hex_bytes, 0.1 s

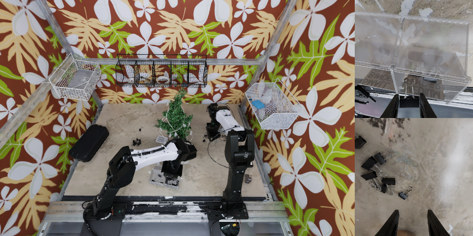R 212 812 507, -2 100 -2, 6 -2 -100, 39. L -41 814 261, -23 95 -21, 96 19 -18, 24. Camera 891, 0 77 64, 100 0 0

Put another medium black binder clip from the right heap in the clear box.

80A79581980080080090A800800800800800800DEE
